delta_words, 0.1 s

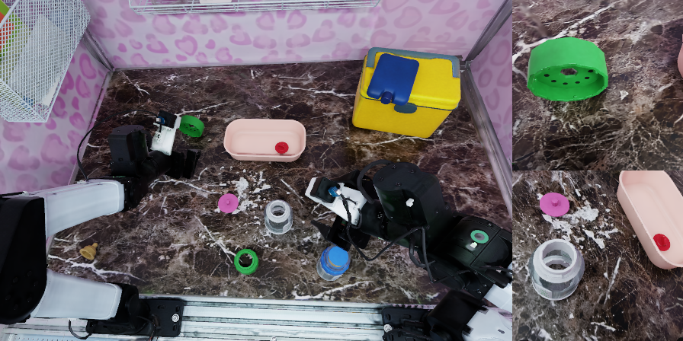R 90 533 202, -59 63 50, 46 -24 86, 80. L -242 627 399, 27 61 75, 93 4 -37, 92. Camera 699, -7 88 46, 100 8 0

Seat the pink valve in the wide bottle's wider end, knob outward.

R right 6 up 9 away 9 tipaway 4 cw 5 tipleft 1 L left 6 up 7 away 20 tipaway 5 ccw 4 tipright 3 open 1
